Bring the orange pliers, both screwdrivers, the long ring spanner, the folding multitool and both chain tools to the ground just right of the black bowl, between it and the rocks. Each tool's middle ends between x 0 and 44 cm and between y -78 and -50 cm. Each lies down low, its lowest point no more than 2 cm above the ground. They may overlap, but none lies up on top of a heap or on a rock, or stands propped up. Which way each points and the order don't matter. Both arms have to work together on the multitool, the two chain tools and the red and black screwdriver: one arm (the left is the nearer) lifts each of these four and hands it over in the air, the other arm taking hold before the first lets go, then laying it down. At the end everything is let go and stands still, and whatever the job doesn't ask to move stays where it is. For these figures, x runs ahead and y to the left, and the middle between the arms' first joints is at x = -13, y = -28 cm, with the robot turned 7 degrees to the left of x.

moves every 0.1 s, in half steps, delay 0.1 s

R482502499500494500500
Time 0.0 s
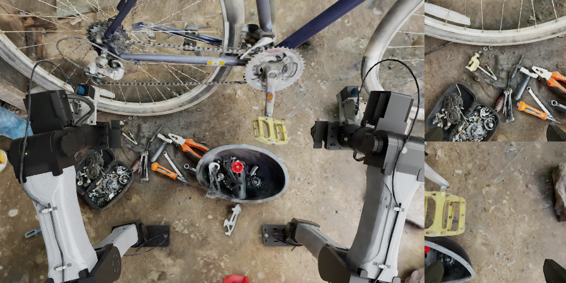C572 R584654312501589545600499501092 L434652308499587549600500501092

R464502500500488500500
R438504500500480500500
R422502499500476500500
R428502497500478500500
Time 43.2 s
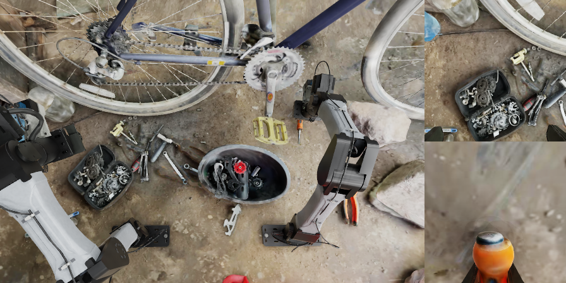C572 R593724356504596527599499488023 L409652298481587545592500539092

R508520497
R508512499
R508504501500500500490
R508500503
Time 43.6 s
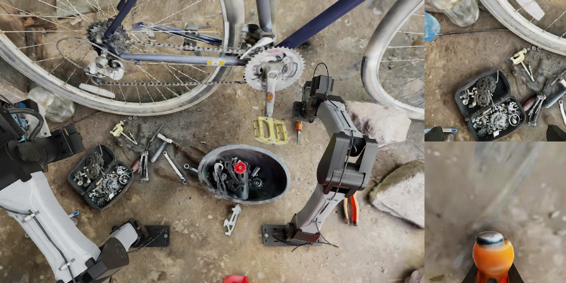C572 R592726356504596526599499488023 L409652298481587545592500539092

R508500501
R508502499
R508502499
R508500501
R508500501
R508500501
R508500501
R508500501
R508500501
R506500502
R504500502
R504498502
R504498502
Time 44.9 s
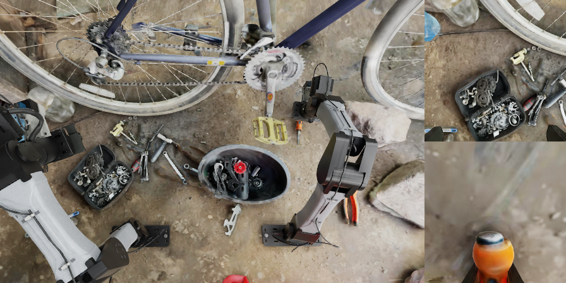C572 R593726356504596527599499488023 L409652298481587545592500539092

R504498502
R504498502
R504498502
R504498502
R504498502
R504498502
R502498502500500498517
R502498504500500498517
R502498504500500500515
R500498504
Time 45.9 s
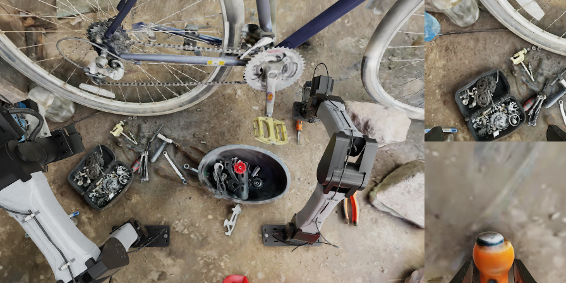C572 R593726356504596526599499488039 L409652298481587545592500539092

R500496504
R502496504
R502496504
R502496506
R503448510506502498500
R503400514512502497500
R514376495512496499500
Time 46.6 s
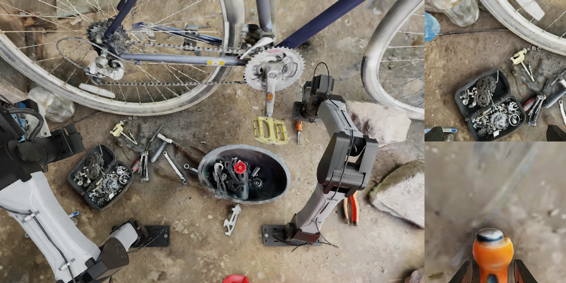C572 R593724355503597523599499488039 L409652298481587545592500539092

R524358476514492501500
R527376454510490503500
R518406445506488506500
R506434433500484506500
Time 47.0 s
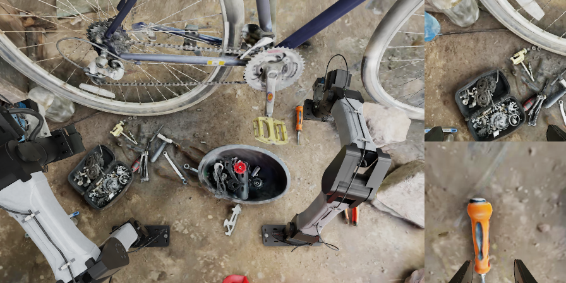C572 R598708347502597522599500490039 L409652298481587545592500539092

R496456444500486506500
R492460436501486508500
R489458427499484508500
R488452415499484510500
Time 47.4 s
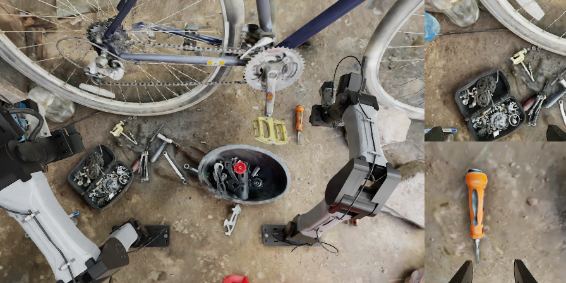C572 R599703337498598518600503496039 L409652298481587545592500539092

R488458443503488508500
R478462443505486508500
R470466434501484510500
R466462416499484510500
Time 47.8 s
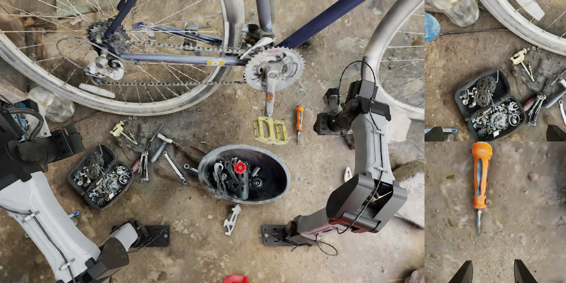C572 R598698327494599515600506501039 L409652298481587545592500539092

R474466442503488508500
R462468446505486508500
R448474441501484508500
R437472428499480510500
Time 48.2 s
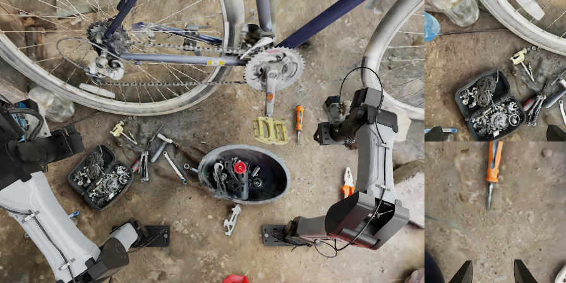C572 R595693317490599513599509506039 L409652298481587545592500539092

R448474447503484508500
R437476452503486508500
R426478449499488508500
R416476439497490508500
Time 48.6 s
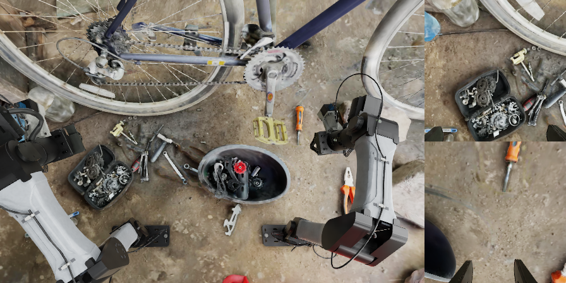C572 R588689309488599511598511514039 L409652298481587545592500539092

R439480458500494506500
R437480460500494500500
R429482455496492496500
R427482451496492494500
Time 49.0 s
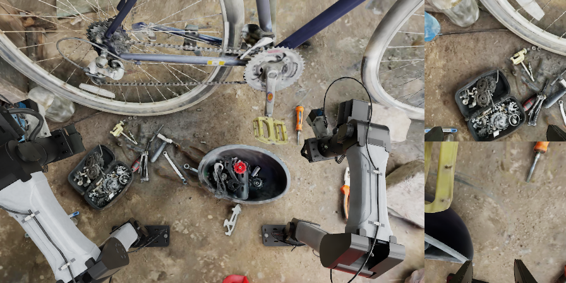C572 R577684303486599509597511521039 L409652298481587545592500539092

R431474462501496492500
R432468472505498492500
R428462479508496493500
R451462487510502495500
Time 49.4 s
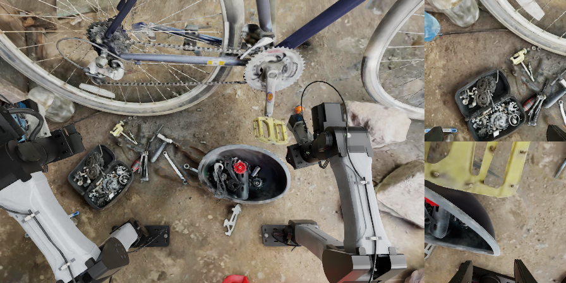C572 R564681297489599507595508529039 L409652298481587545592500539092

R447468493510502495500
R435476494504500494500
R422480495502496494500
R418480499502498496500
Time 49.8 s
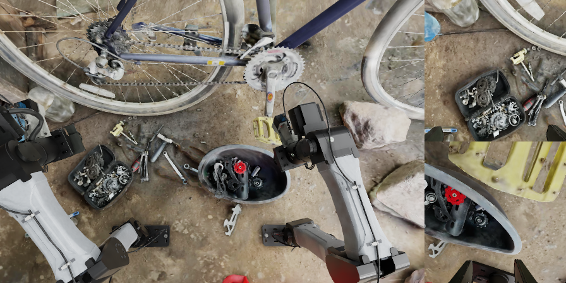C572 R553677297491599508594506535039 L409652298481587545592500539092

R420480499504498496500
R420474501506498498500
R448480501
R446484504504502500500
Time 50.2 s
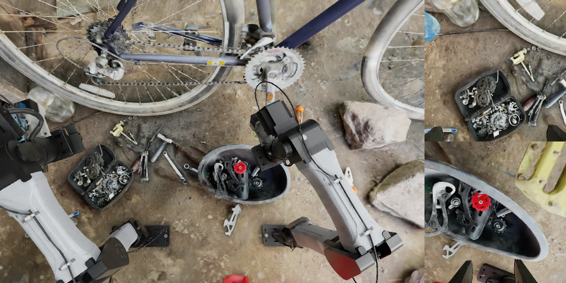C572 R540675297491599509591504540039 L409652298481587545592500539092

R436484506504500500500
R418482507504494502500
R442488504
R442492504504498500500
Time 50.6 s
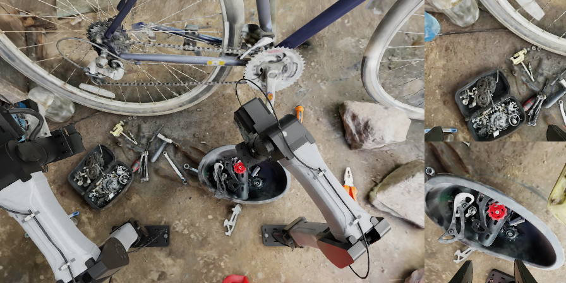C572 R529673299491599509590505544039 L409652298481587545592500539092

R434492506504496502500
R416494510502494502500
R440498506
R440502506502498500500
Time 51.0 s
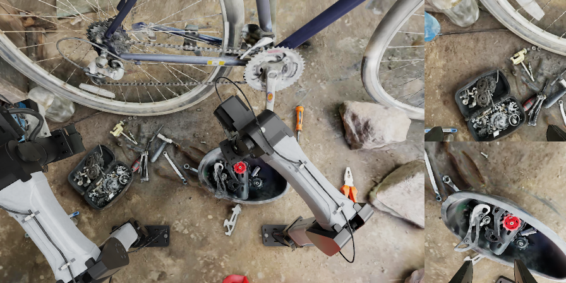C572 R518673301490599509588505548039 L409652298481587545592500539092

R432504504502496500500
R416506508502494500500
R440508502
R442514502502498498500
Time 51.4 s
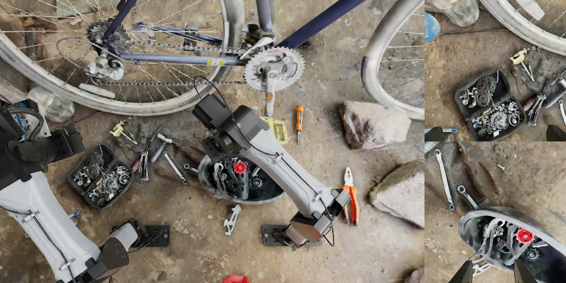C572 R507675302490599508585505552039 L409652298481587545592500539092

R436514500504498498500
R420522501502496498500
R442520498
R444524496502500498500
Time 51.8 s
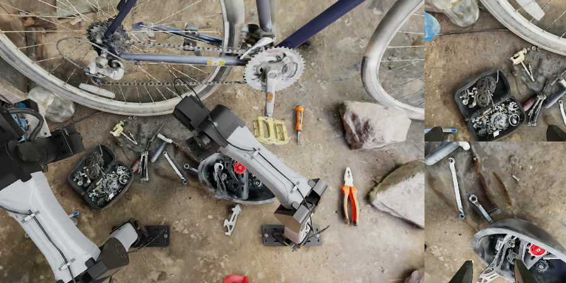C572 R497679303491599507584504555039 L409652298481587545592500539092

R437524494504500498500
R423532493504498498500
R441528492
R445532494504500498500
